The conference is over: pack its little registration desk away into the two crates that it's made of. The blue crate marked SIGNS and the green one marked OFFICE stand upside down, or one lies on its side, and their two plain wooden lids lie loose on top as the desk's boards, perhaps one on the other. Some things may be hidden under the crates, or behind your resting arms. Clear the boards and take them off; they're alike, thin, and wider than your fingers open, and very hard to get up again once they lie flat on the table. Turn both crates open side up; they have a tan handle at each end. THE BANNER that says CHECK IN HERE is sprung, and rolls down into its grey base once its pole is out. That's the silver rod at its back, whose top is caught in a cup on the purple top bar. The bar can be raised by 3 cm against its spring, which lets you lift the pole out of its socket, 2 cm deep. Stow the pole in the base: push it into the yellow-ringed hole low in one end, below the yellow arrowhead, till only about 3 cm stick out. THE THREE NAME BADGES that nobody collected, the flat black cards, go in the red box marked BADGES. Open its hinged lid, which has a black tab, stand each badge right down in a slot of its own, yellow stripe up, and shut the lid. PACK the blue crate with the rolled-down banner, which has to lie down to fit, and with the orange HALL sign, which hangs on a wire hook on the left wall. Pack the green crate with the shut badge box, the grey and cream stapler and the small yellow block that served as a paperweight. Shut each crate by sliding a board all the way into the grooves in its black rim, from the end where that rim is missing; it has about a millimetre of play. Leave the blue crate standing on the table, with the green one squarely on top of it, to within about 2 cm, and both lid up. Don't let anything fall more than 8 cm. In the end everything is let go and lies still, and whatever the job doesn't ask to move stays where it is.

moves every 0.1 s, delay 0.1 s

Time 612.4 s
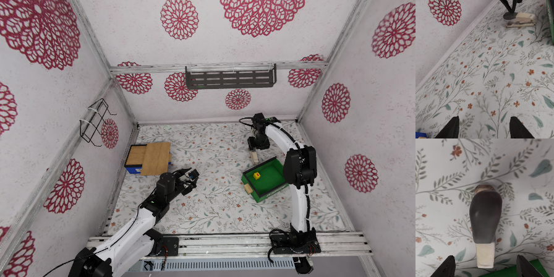C551 R562713398498599515600500507060 L477689351554539575559546433052

R499524501 L500497501
R498504503 L500497501
R499498502 L501497501
L500497501
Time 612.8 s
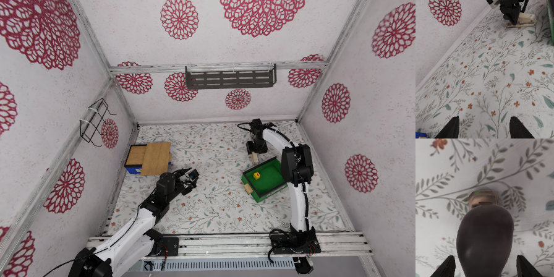C551 R561720399499599514600500506060 L477689351554539575559546433052

R499499498 L500498500
R500499497 L501498500
R500499497 L501498500
R500499497
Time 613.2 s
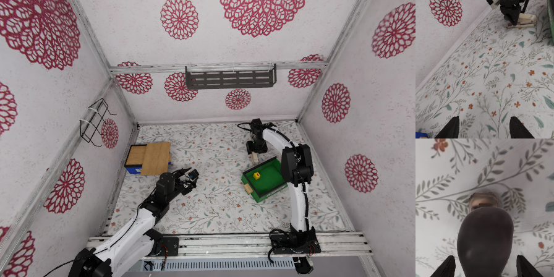C551 R561720399499599514600501506060 L477688351554538575559547434052

R500499496
R500499496
R500499497
R500499496
R500499496
R500499496
R500499496
R500499496
R500499496
R500499497
R499497499
R499495500
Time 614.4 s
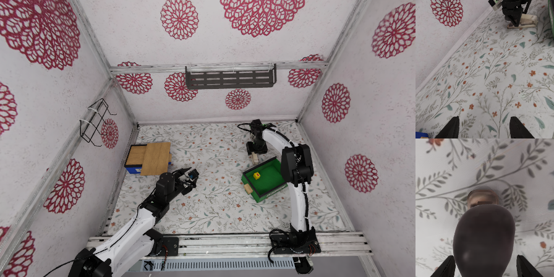C551 R562721398499599513600500506060 L477688351554538575559547434052

R499495500
R499495501
R499495501
R499495501
R499495501
R499495501
R499495501
R499495501
R499495501
R499495500
R499495501
R499496500
R499498500
R499498500
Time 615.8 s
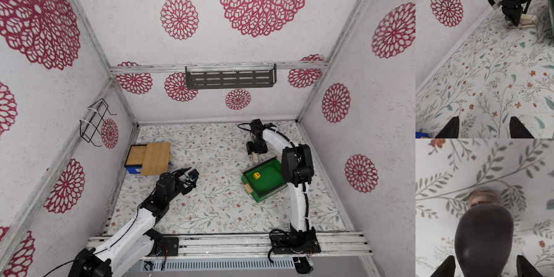C551 R562720398499599513600501506060 L477688351554538575559547434052

R499498500
R499498500501500500493
R499498500501500500493
R499498500501500500486
R499499499500500500486
R499500499500499500486
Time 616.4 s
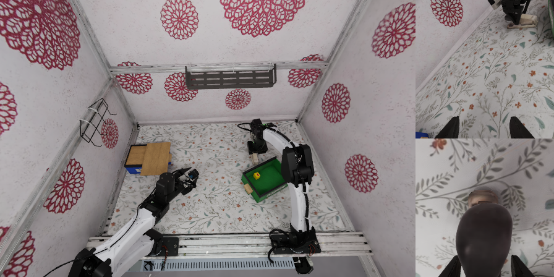C551 R562720398499599514600501505043 L477688351554538575559547434052

R499501499500499500486
R499501499500499500486
R499500499500499500486
R500500499500500500486
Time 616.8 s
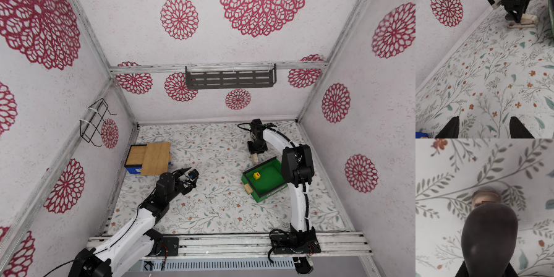C551 R561720398499599514600501505027 L477688351554538575559547434052

R500500499500500500493
R500500499500500500486
R500500499499500500493
R500500499499500500493
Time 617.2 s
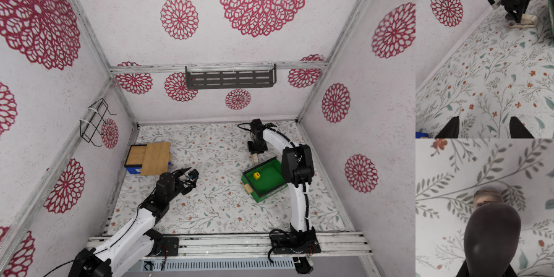C551 R561720398499599514600501505026 L477688351554538575559547434052

R500484499500499500493
R500468499
R500446499
R499428501
